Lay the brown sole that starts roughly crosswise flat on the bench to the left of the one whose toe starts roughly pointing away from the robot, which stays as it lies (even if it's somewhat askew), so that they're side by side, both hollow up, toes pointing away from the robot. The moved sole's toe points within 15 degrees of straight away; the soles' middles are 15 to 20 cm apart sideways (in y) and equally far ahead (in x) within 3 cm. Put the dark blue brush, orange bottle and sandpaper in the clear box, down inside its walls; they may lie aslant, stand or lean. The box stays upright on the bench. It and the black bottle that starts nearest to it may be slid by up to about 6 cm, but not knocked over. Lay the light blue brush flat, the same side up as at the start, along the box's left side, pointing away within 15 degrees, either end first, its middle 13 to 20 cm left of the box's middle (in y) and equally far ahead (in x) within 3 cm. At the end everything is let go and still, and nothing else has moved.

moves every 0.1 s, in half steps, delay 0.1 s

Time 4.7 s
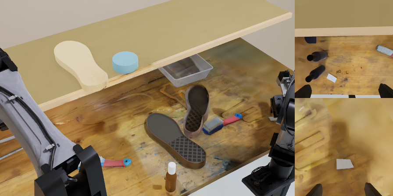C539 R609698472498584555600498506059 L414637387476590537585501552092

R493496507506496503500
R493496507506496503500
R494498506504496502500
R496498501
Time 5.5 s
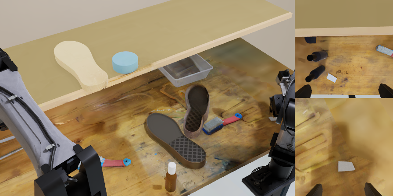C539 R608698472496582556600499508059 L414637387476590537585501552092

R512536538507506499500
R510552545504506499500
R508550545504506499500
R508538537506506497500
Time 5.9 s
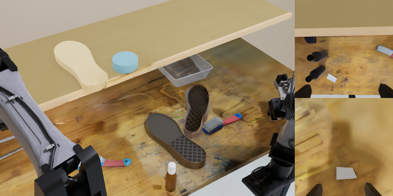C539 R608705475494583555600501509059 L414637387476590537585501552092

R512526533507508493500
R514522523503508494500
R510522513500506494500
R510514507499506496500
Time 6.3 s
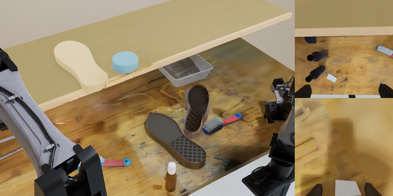C539 R608711479495582557600501509059 L414637387476590537585501552092

R507512502497506497500
R504512499496506498495
R504512496496506498495
R503512494493506498492
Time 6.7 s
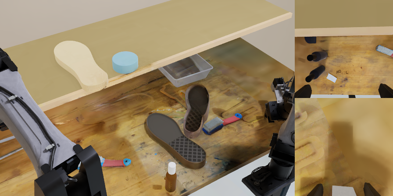C539 R609711480495581559600500509054 L414637387476590537585501552092

R503512492493506498492
R503510492493506498492
R503510492493506498492
R503510492493504498492
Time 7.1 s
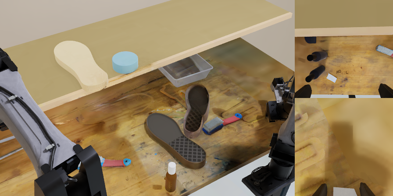C539 R608711481495580559600500508044 L414637387476590537585501552092

R506510492494504497492
R506510492494502497492
R504510490493502498492
R503510489493502498492
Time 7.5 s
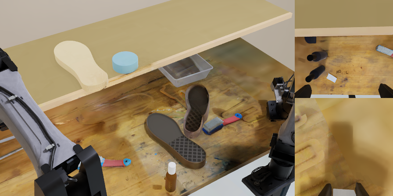C539 R608711481496580559600500507031 L414637387476590537585501552092

R503510489493502498492
R502510487493502498492
R503510489493502498492
R505510487493502498495
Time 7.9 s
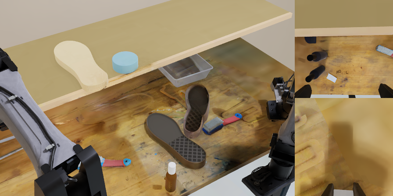C539 R608711481496580560600500507028 L414637387476590537585501552092

R505510487493502498495
R500494480490500501506
R495480474487500501500
R499450470492500500500
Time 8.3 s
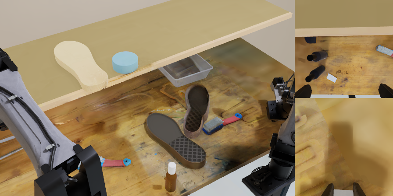C539 R609711480497581558600500506026 L414637387476590537585501552092

R502426470497500500506
R500432486504498502506
R500450500507496502500
R500500500500500500506
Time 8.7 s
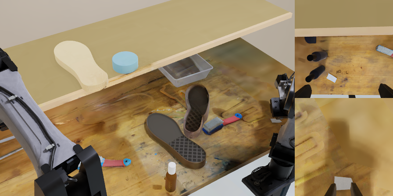C539 R610704475500583555600499503021 L414637387476590537585501552092

R500500500
R501494504503500500506
R500484511508498500500
R498480516510496502506
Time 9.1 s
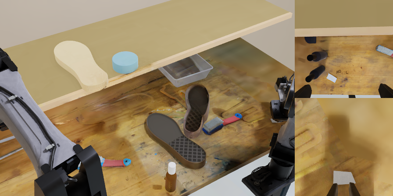C539 R610707473501586551600498502016 L414637387476590537585501552092

R495480515510496502500
R495480515510496502506
R495480515510496502500
R498480516510496502506
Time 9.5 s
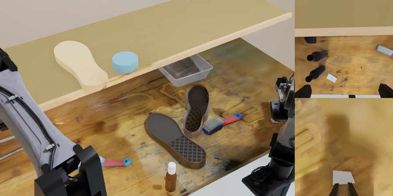C539 R610707473501586551600498502011 L414637387476590537585501552092

R497480514510496502500
R497482514510496502506
R498484513507498502500
R498490510506498500506
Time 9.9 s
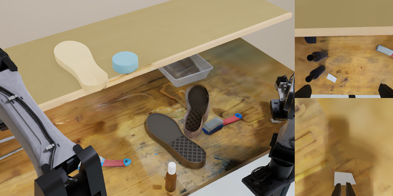C539 R609706474500584554600499503007 L414637387476590537585501552092

R501492507
R503494506503500500506
R503496506
R504498504501500499506
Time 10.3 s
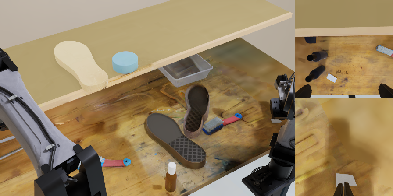C539 R609705475499584555600499503002 L414637387476590537585501552092

R503500503
R501500501501500499506
hold
hold
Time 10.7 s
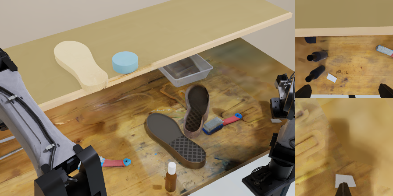C539 R609704475499584555600499503000 L414637387476590537585501552092

hold
hold
hold
hold
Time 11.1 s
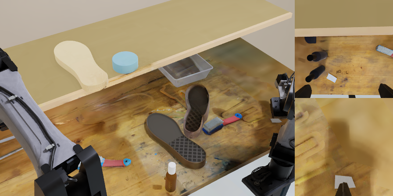C539 R610704476499583556600498503000 L414637387476590537585501552092

R499494496497516503540
R496484496498530504540
R494472497498546504530
R492466494497556503509
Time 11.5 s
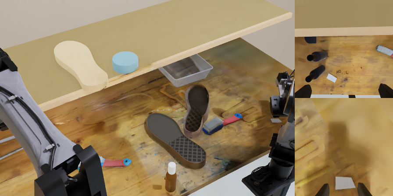C539 R609702477502582558600499498042 L414637387476590537585501552092

R496466490496562504505
R503468489496568501500
R509474486496570501500
R510476485496572498500
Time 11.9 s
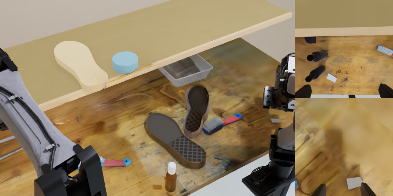C539 R604695479514580558597502475048 L414637387476590537585501552092

R514480483496572498500
R516484482497572497500
R522494479494572497500
R522498476494572494500
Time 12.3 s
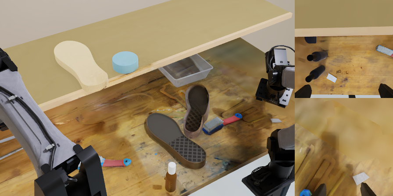C539 R602691480527580553587504450048 L414637387476590537585501552092

R523498475494570494500
R522498474496570493500
R523498472495568491500
R522500471495568489500
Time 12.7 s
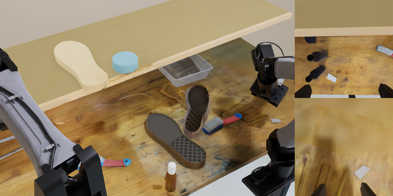C539 R602691480537581545572505431048 L414637387476590537585501552092

R522500471495566489500
R522498468493566487500
R523496467495564486500
R522496465493564484500
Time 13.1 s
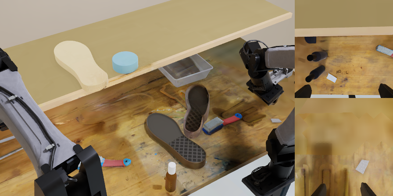C539 R601691480547582531546507412048 L414637387476590537585501552092

R522496462492560483500
R522494462489558483500
R521494464488550481500
R521492466488542481500
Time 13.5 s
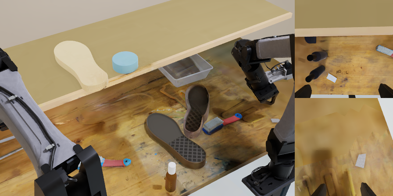C539 R600691481552583519524507403048 L414637387476590537585501552092

R521492464486526480500
R522492462486516480500
R522492462485508481500
R522492468485504481500
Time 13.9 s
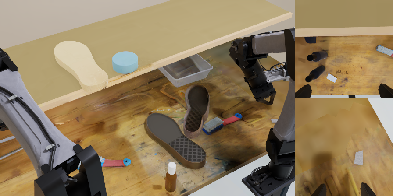C539 R600691480554583512510508401048 L414637387476590537585501552092

R520492469485502481500
R520492469483502480500
R520492472485502481500
R516494476488500487500
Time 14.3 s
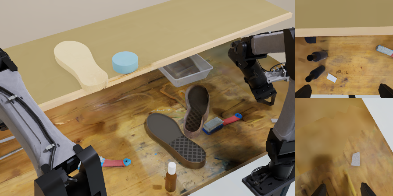C539 R601691479557582510509505401048 L414637387476590537585501552092

R513494482492500491500
R507496487493500496500
R503498492
hold
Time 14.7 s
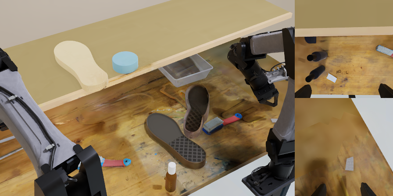C539 R603690476561579506509500400048 L414637387476590537585501552092

hold
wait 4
R507530504503502506500
R515558505505504509500
R524580502505504511500
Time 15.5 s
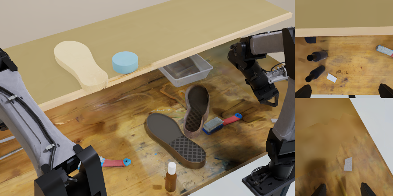C539 R603691476561579506508501400048 L414637387476590537585501552092

R528586498503504511500
R518574505504502513500
R511562512505498511500
R510554510505496509500
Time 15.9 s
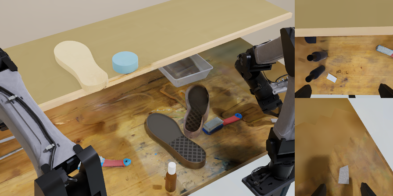C539 R609702475560580503504500400048 L414637387476590537585501552092

R510548507504496507500
R507538507503498506500
R504534507503498506500
R503532503501498507500
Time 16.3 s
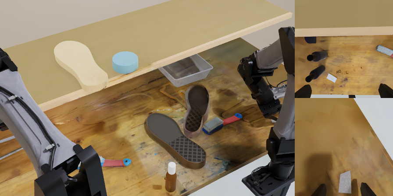C539 R610706475559580503504501400048 L414637387476590537585501552092

R504534499500498506500
R503530497
R502532496
R502532496
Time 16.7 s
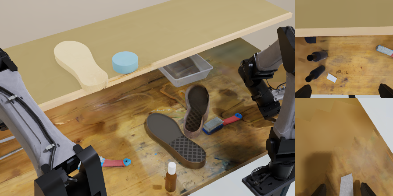C539 R611709475559580503505501400048 L414637387476590537585501552092

R503528494
R502524496
R500518497
R499516499500498506495
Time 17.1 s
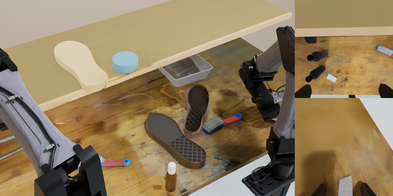C539 R611710475559580504505501400048 L414637387476590537585501552092

R499516496498498504495
R499516496498498504492
R499514496498500504492
R499510499498500504492
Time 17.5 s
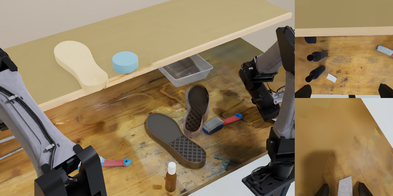C539 R611711475559581504505501400038 L414637387476590537585501552092

R499510496498500504492
R499508496498500504492
R497508494498502504492
R496508493498502504492
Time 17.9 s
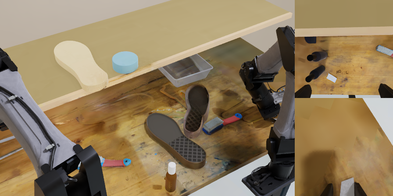C539 R612711476559580505506502400028 L414637387476590537585501552092

R496508493497502506492
R495508491497502506492
R495508491497502506492
R496508490496502504492
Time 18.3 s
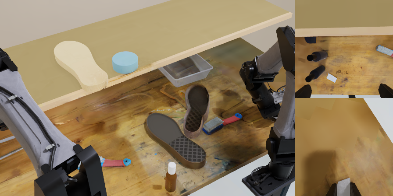C539 R612711476559580505506502400019 L414637387476590537585501552092

R495508489496500504495
R495508489496500504495
R495508489496502504506
R495508489496502504500
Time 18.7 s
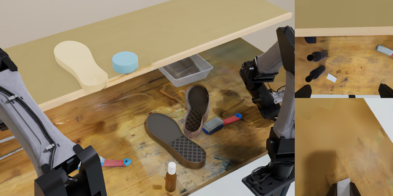C539 R612711476559580505506503400018 L414637387476590537585501552092

R495508489496502504500
R495508489496502504500
R495508489496502504500
R495508489496502504500
R495508489496502504500
R495508489496500504500
R495508489496502504500
R495508489496502504500
R495508489496502504500
R495508489496502504500
R495508489496500504500
R495496489494498506500
R495484486493498504500
R489466491493490501500
R485450495493482501500
R477432508494470497500
R474416522499462493500
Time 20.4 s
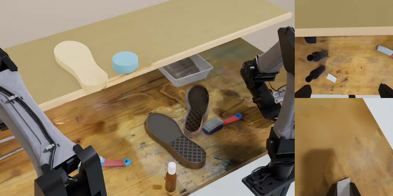C539 R611708475557582506511499401018 L414637387476590537585501552092

R467416535503452489500
R465418542505448487500
R465428542507446485500
R465434545509446483500
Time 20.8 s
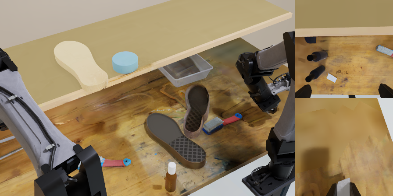C539 R605701479555581519535499406018 L414637387476590537585501552092

R462440547513446482500
R462448550517446481500
R462454547519446482500
R461454552522446482500
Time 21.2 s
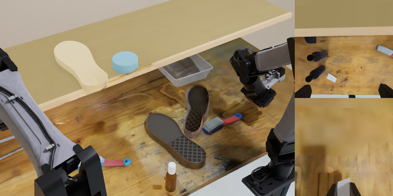C539 R599698482551579533557498418018 L414637387476590537585501552092

R458452557526446484500
R452452560529446486500
R449452560529446489500
R445452561528446492500
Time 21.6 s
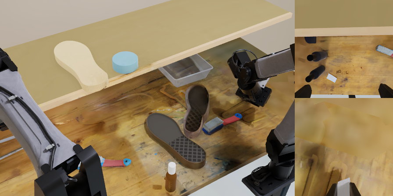C539 R593697487544574550579496438018 L414637387476590537585501552092

R439452561531444495500
R436452561531442498500
R434452561533442499500
R431446564534442501500
